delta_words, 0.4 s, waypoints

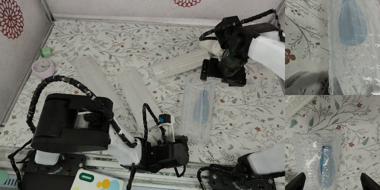R 260 549 396, 5 98 19, 97 0 -23, 88. L 150 672 227, 65 52 55, 70 -69 -17, 3. Camera 692, 0 85 52, 100 0 0

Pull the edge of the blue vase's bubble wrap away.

R right 1 near 1 tipaway 0 open 1 L right 6 up 14 near 3 tipnear 1 tipright 5 close 3
